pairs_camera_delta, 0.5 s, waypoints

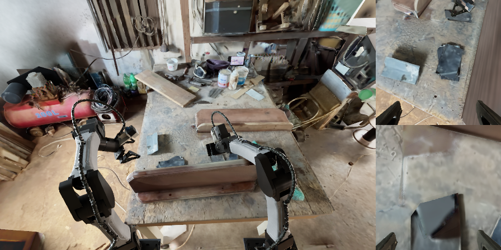R 161 138 981, -11 24 96, 97 -20 16, 93. L -244 109 789, 65 23 72, 45 66 -61, 92. Camera 872, -2 -67 -75

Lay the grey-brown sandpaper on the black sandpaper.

R: position x=-3 y=+10 z=+17 rotation rx=-0.7 ry=-0.4 rz=-0.9 | L: grip=+1
